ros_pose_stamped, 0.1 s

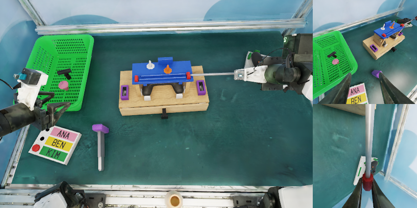R 418 -315 148, 62 4 -78, 78 2 62, 19. L 264 313 237, 71 -42 -57, -51 -86 0, 59. Camera 2 6 708, 47 5 -88, 2 -100 -5
right_pose: {position: {x: 0.4177, y: -0.3146, z: 0.1478}, orientation: {x: 0.655, y: 0.680, z: 0.245, w: 0.221}}
right_gripper: {position: 0.0186}
left_pose: {position: {x: 0.2643, y: 0.3131, z: 0.2366}, orientation: {x: 0.853, y: -0.234, z: 0.450, w: 0.122}}
left_gripper: {position: 0.0590}

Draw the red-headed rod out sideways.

right_pose: {position: {x: 0.4193, y: -0.3282, z: 0.1575}, orientation: {x: 0.648, y: 0.681, z: 0.251, w: 0.232}}
right_gripper: {position: 0.0048}
left_pose: {position: {x: 0.2644, y: 0.3131, z: 0.2365}, orientation: {x: 0.853, y: -0.234, z: 0.450, w: 0.122}}
left_gripper: {position: 0.0600}
